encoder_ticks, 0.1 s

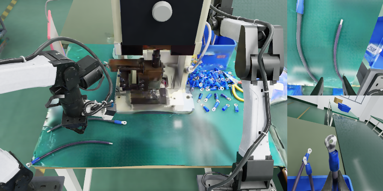R joints 1 131 107 9 12 -15, 674 -329 218, 95 -18 -25, -10 -95 29, 7. L joints -41 81 55 -64 1 44, 176 160 92, 1 -2 -100, -99 -10 -1, 29. Camera -252 -15 708, 67 -2 -74, -2 -100 2
2061,3538,3263,2151,2182,1881,7,1586,2968,2679,1324,2054,2547,29

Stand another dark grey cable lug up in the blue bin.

2065,3558,3253,2153,2198,1882,0,1592,2983,2658,1331,2052,2538,28
